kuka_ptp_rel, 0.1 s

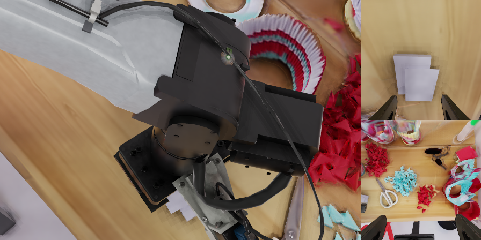R joints -13 77 98 -85 -6 -10, 270 -357 300, 44 0 -90, -3 -100 -1, 92. L joints -55 127 100 -67 0 44, 235 -19 31, -5 6 -100, -99 15 6, 60. Camera 118 -131 620, 26 24 -94, 73 -69 3

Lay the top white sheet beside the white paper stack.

L: PTP_REL {A1 0.58, A2 -1.52, A3 -3.29, A4 2.54, A5 -0.09, A6 1.89}
L: GRIP(60.5)
